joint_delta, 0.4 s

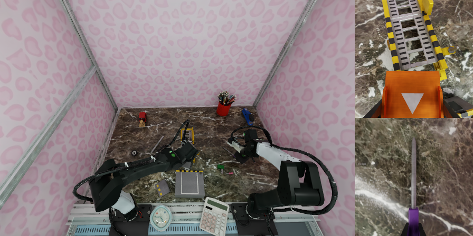R joints -3 83 45 -38 -5 -38, 275 -297 41, 23 9 -97, 58 -81 6, 11. L joints -56 87 58 -35 -18 -38, 240 34 112, 48 -19 -85, -26 -96 6, 65. Camera -122 59 876, 65 1 -76, -1 -100 -2

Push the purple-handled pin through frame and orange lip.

R490547490531462448489 L443569569454410330487
